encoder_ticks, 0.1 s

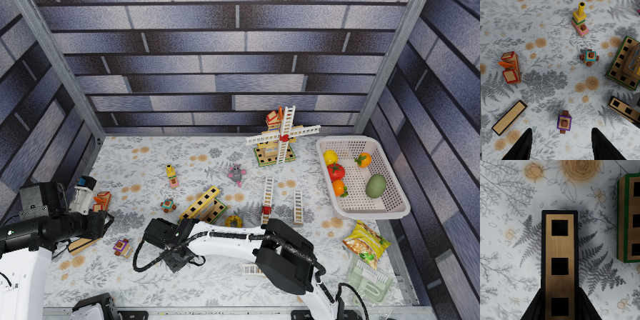R joints 70 119 92 -46 6 25, 176 124 49, 19 23 -95, 70 -71 -3, 31. L joints 17 51 59 -65 16 21, 223 323 213, 59 -11 -80, -17 -99 1, 58. Camera -120 -59 874, 64 0 -77, 0 -100 0
2844,3402,3094,1524,2120,2329,31,2241,2628,2725,1311,2229,2291,58

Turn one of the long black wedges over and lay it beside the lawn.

2846,3405,3098,1513,2138,2326,0,2238,2632,2710,1304,2219,2301,57
